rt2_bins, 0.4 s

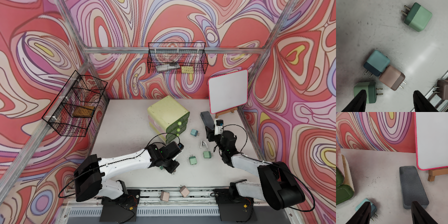R 361 -224 139, 94 20 -27, 19 -98 -4, 51. L 153 30 97, 22 -31 -92, -75 -66 4, 61. Camera -129 53 883, 64 0 -77, -1 -100 0

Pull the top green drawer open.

0 111 162 139 125 129 161 121 121 123 126 127 124 174 88
